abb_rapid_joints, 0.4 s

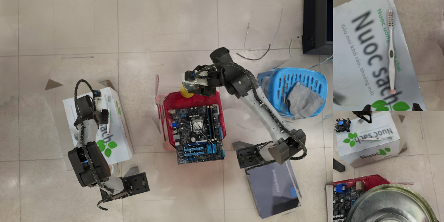R joints 21 100 91 -52 -37 -43, 351 -63 674, 13 70 -70, 97 -25 -7, 63. L joints 8 115 56 -22 4 23, 341 349 398, 15 -5 -99, -26 -96 0, 38. Camera 230 64 1794, 4 -1 -100, -24 -97 0
T_ROB_R: MoveAbsJ [21.0,100.0,90.7,-52.3,-37.4,-42.9], vmax, fine, tool0;
T_ROB_R: g_MoveTo 63.4;
T_ROB_L: MoveAbsJ [8.2,114.9,55.7,-22.4,4.0,23.4], vmax, fine, tool0;
T_ROB_L: g_MoveTo 38.3;

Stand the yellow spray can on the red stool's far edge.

T_ROB_R: MoveAbsJ [28.1,97.0,85.6,-43.7,-32.0,-35.8], vmax, fine, tool0;
T_ROB_R: g_MoveTo 53.0;
T_ROB_L: g_MoveTo 37.3;
